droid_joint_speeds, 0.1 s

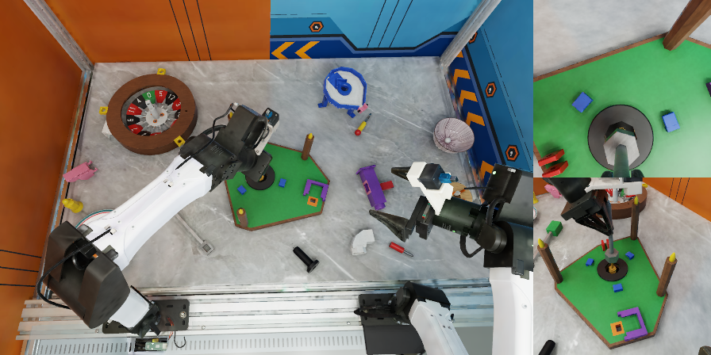R joints -16 51 55 -61 -60 -53, 213 -214 274, 51 75 -42, 83 -55 1, 93. L joints -39 101 82 -40 0 -1, 348 29 153, 40 -32 -86, -61 -79 1, 10. Camera 33 21 837, 36 -1 -93, -3 -100 0

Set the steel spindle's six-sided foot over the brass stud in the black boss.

[0.00, 0.00, 0.00, 0.00, 0.00, 0.00, 0.00, 0.00, 0.01, -0.08, 0.09, 0.00, 0.00, 0.94]
